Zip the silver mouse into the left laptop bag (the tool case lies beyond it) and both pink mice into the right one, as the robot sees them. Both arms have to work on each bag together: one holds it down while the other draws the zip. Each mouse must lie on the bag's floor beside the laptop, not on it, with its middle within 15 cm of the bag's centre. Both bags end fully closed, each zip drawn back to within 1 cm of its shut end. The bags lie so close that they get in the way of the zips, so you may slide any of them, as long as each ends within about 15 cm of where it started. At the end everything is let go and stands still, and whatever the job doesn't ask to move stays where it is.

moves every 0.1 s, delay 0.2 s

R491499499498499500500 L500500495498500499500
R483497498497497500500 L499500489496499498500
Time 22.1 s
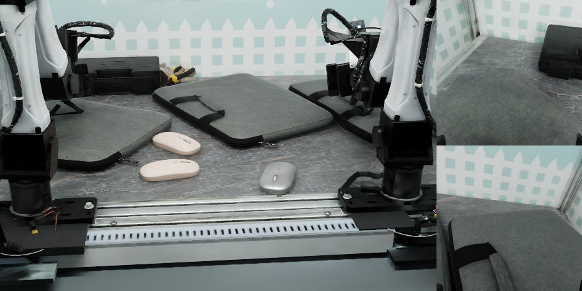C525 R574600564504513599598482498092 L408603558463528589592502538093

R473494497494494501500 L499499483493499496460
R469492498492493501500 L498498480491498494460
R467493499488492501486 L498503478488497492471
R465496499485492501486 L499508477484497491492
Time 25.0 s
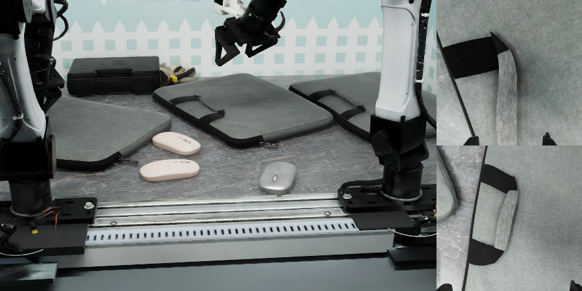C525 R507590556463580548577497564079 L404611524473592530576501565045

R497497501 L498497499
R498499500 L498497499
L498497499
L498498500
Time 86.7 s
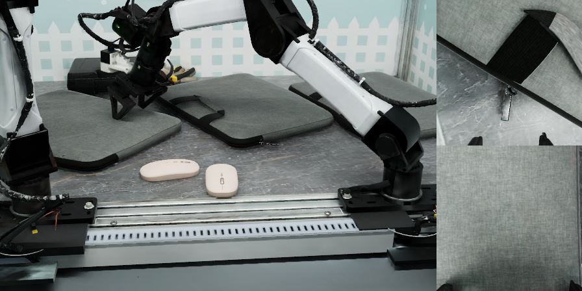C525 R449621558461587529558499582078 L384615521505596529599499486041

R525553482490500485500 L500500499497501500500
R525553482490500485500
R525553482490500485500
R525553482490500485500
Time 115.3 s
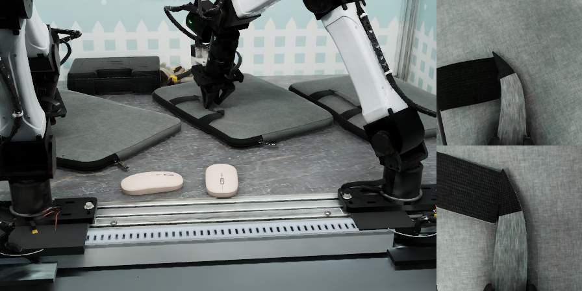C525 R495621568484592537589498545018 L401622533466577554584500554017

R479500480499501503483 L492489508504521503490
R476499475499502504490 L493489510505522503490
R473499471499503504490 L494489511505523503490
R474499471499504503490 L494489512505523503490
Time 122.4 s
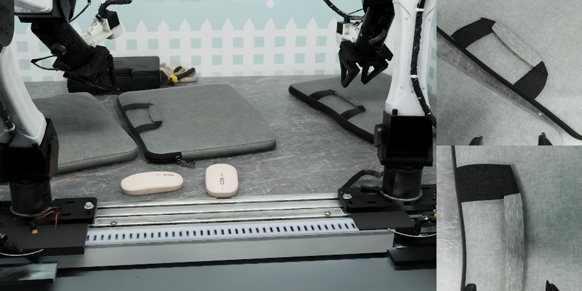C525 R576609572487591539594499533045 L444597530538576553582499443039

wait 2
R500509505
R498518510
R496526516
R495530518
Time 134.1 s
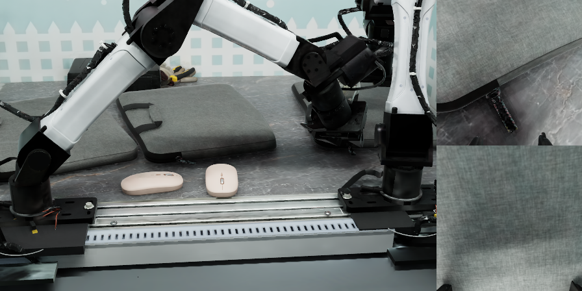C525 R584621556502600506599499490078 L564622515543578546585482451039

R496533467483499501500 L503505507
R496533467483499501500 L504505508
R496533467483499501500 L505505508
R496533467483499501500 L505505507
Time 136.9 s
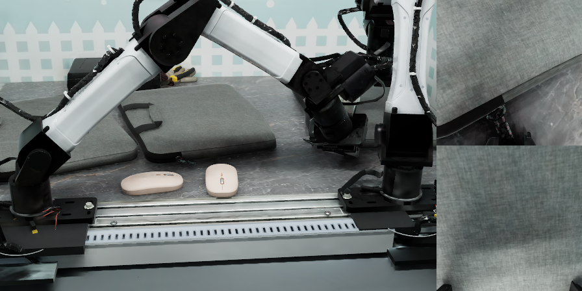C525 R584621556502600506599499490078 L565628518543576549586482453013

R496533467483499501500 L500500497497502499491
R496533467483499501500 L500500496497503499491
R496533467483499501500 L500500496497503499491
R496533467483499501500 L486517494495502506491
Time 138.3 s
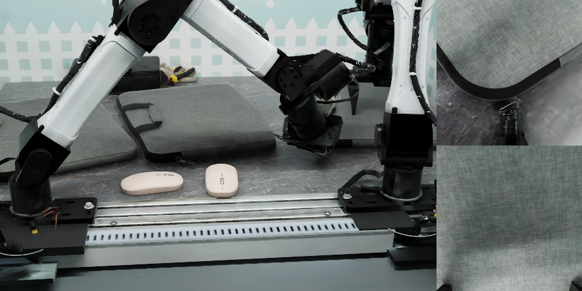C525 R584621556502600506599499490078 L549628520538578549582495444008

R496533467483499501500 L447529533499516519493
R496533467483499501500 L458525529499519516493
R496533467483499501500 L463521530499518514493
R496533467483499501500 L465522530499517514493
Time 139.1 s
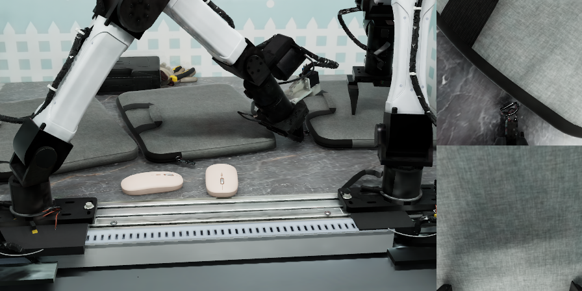C525 R584621556502600506599499490078 L542628538549578539563500422008

R496533467483499501500 L473526537498511510493
R496533467483499501500 L474526540499510509493
R496533467483499501500 L475526542499509507493
R496533467483499501500 L476526544500506506493
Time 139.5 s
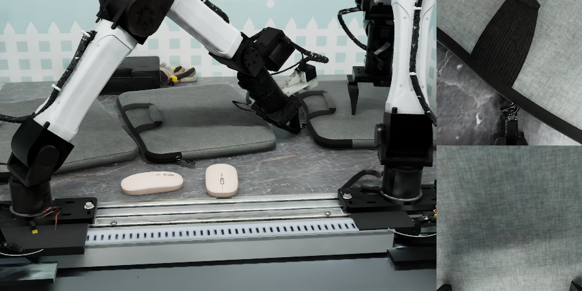C525 R584621556501600506599499490078 L542628549554578533552500415008

R496533467483499501500 L477526545500503505493
R496533467483499501500 L478526546500500504493
R496533467483499501500 L479527547500499503493
R496533467483499501500 L479528547500495502493
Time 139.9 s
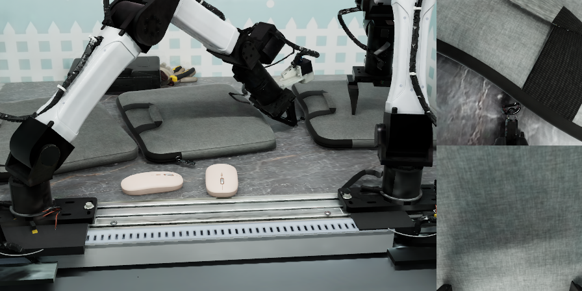C525 R584621556501600506599499490078 L542628562558577529545500411008

R496533467483499501500 L479529548501491502493
R496533467483499501500 L479530548501487502493
R496533467483499501500 L479531549501483502493
R496533467483499501500 L479532551501481502493
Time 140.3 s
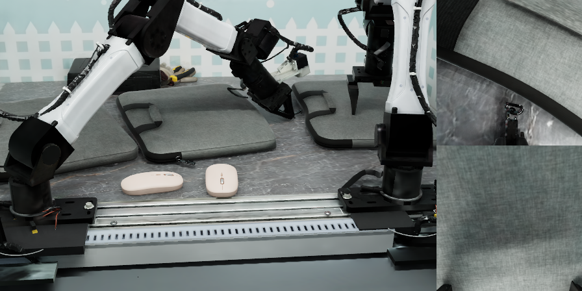C525 R584621556501600506599499490078 L542628572559575530546500411008

R496533467483499501500 L479533552501479502493
R496533467483499501500 L479533540500483503493
R496533467483499501500 L478534527499487504493
R496533467483499501500 L479534515498491506493
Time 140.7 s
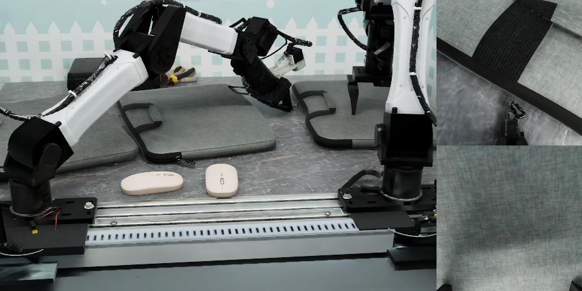C525 R584621556502600506599499490078 L542628584558572538556500417008

R496533467483499501500 L479534511498492506493
R496533467483499501500 L489521508499495503493
R496533467483499501500 L499508504501499500493
R498514484491499500500 L503500499501500499527
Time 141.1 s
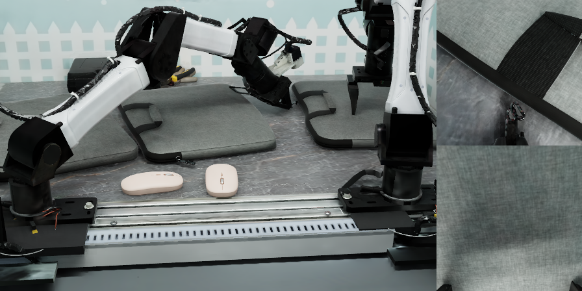C525 R584621556502600506599499490078 L542628587557571542559500419008

R500494500500500500500 L507493494501502498527
R500484501500500500500 L507475494501502498520
R499473504501499499500 L506455496500502498500
R499461508503499499500 L498441490500502498500
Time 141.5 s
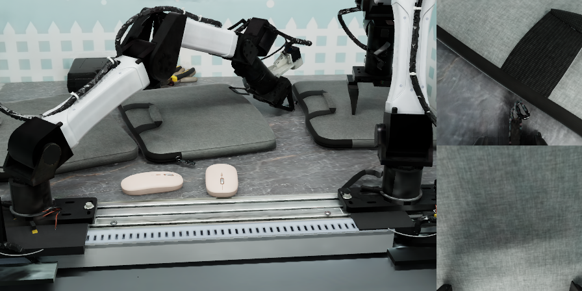C525 R584621556501600506599499490078 L542629587556571543560501420033

R500453511505499498500 L492434486501502497500
R494454510507499497467 L482453478
R487456508508498497467 L481456479
R472465513515497496482 L475456478502501497500
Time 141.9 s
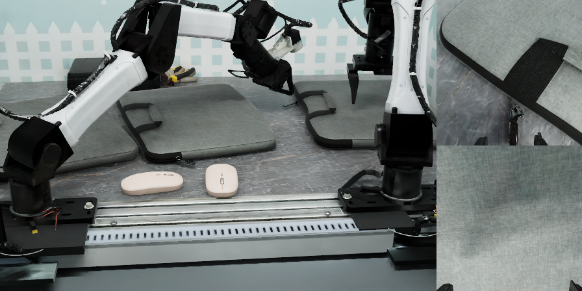C525 R584614558501600508599500490071 L540618586555572543561501420033

R462472520521496496500 L468456476503500496500
R461483525525497497500 L456455473504498496500
R465493529526499498500 L449452475506496495500
R477501531521501498500 L443453474507495494500
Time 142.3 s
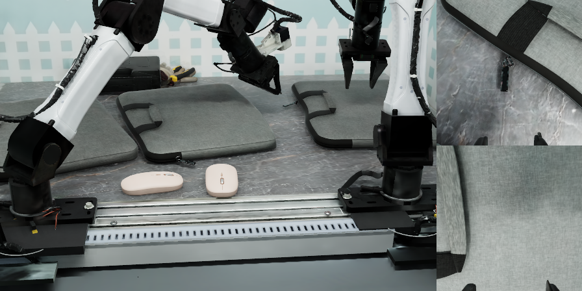C525 R574607561501598519600499497046 L530614575551577539561499421033

R485504533518503498500 L441457472507494495500
R493498528514503499500 L439463470507494495500
R499497520510504499500 L439468469506494496500
R501498512505503498500 L438473468505494496500
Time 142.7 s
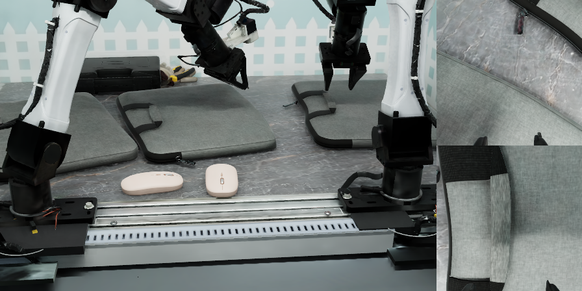C525 R566610567500594535600500500046 L509607564548577542566499425033

R502498507503503498500 L437475467504493497500
R502499505502503498500 L437478466504494497500
R502499505502502498500 L436481464503494498500
R501499505502502498500 L436485461502495499500
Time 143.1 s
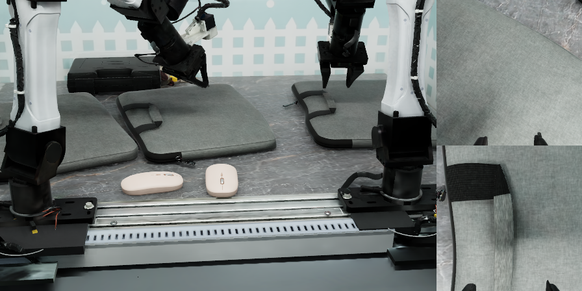C525 R565609569500592539600500499046 L484602552543577548575500433033

R502499504502502498500 L435490458501496500500
R502499504502502498500 L436494455499498499500
R502499504502502498500 L437497453498499499500
R502499504502502498500 L450499457498502499500
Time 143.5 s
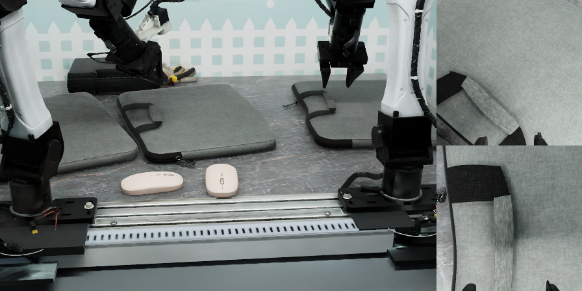C525 R565609570500592540600500499046 L460598542536576555582502443033

R502499503502502498500 L462502461497504499500
R502499503501502498500 L485503472497507498500
R502499503501502498500 L499504480497508498500
R502499503501502498500 L508503486499509497500
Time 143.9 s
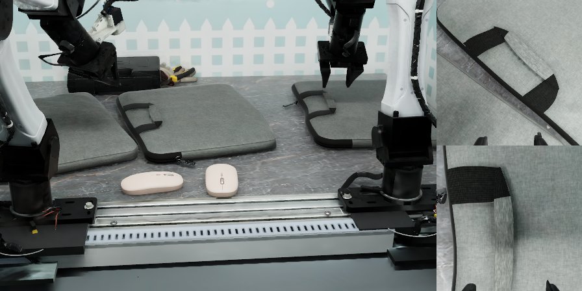C525 R565609570500592540600500499046 L442596533531576556586502449033

R502499503501502498500 L508502489500507497500
R502499503501502498500 L508501491500506497500
R502499503501502498500 L507499492501505497500
R502499503501502498500 L507498493501505497500
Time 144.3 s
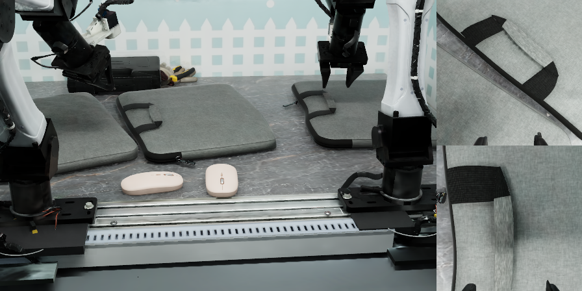C525 R565609570500592540600500499046 L443597532533578554584501446033

R501499503501502498500 L507498493501505497500
R500498503 L507498493501505497500
R499497503 L507498493501505497500
R499497503 L507498493501505497500
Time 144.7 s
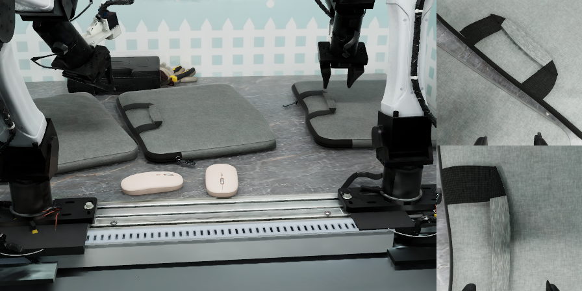C525 R566610570502592540600499497046 L443598532533578554584501446033

R499497503 L506499494501504498500
R499497503 L504499496
R499497503 L502500498
R499497503
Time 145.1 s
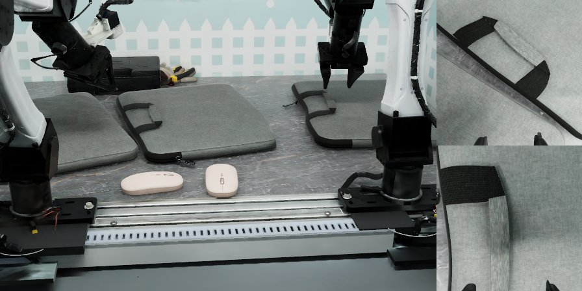C525 R566610570503592540600498497046 L444597530536577553582500443033

R499497503
R499497503
R499497503
R499497503
R500497503
R500497502
R500498501
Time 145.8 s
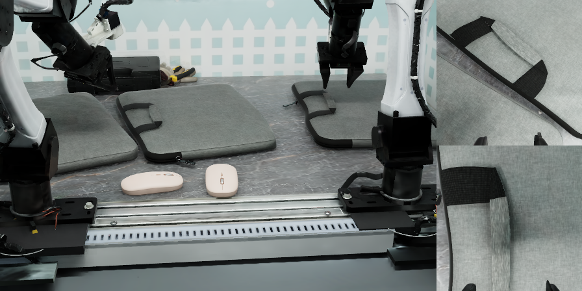C525 R566610570503592540600498497046 L444597530537576553582500442033

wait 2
R498508505
R495517508
R493526511
R492530511500499500500
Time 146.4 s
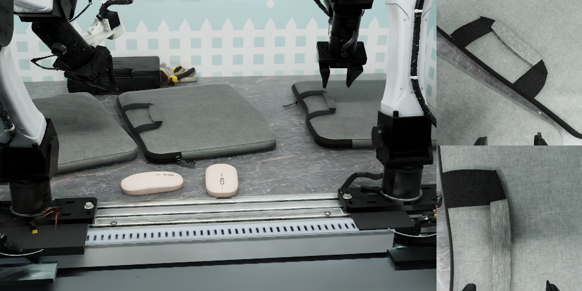C525 R565611571503591540600498497046 L444597530537576553582500442033

R495528504499499500500
R499526496498499500500
R501526490496500499500
R502527487495500499500
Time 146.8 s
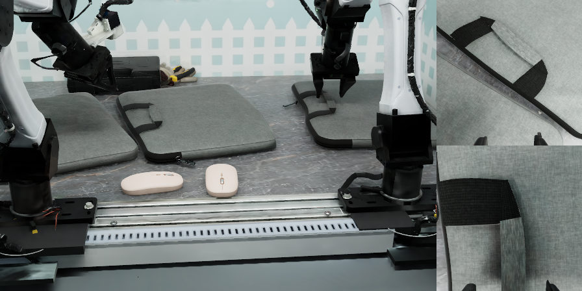C525 R563618575503591540600498498046 L444597530537576553582500442033

R502522489495500499485
R502517489496500500485
R502518487495500499491
R503518485494500499500
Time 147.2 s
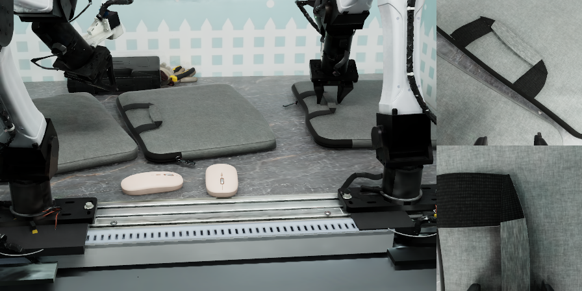C525 R563621575502591541600498498031 L444597530537576553582500442033

R504518485494500499500
R504517485494500499500
R504517485493500499489
R504517484493500499489
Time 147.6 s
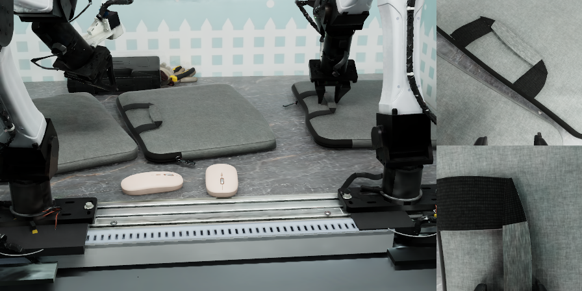C525 R563621575502591542600499498030 L444597530537576553582500442033

R503518484493500499493
R500518484493499500500
R500518484493499500500
R499518484493498501500
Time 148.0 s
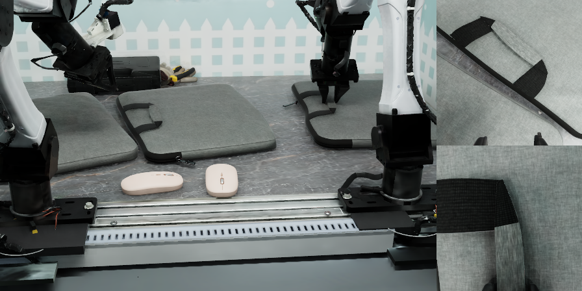C525 R564621575504591542600497496020 L444597530537576553582500442033

R499518484493498501480
R499518484493498501480
R500518484493499501485
R500518484493499501487
R500517484493499500487
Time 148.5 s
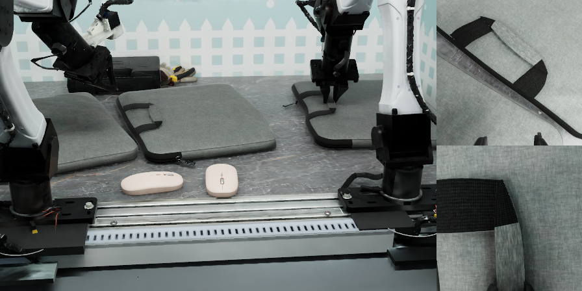C525 R564621575504591542600497496014 L444597530537576553582500442033

R500517484493499500487
R499497494499499504490
R497477504504499508490
R498464503504498513490
R497451502503497519490
R499440502504498523490
R501435501504498524490
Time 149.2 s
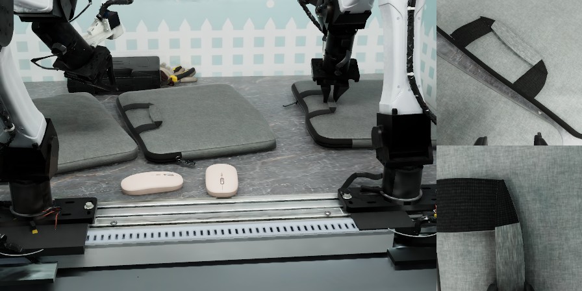C525 R564619576500591541600501497015 L444597530537576553582500442033

R502438500504498524490
R504440500504497523490
R505443499504497522490
R507446498504497521490
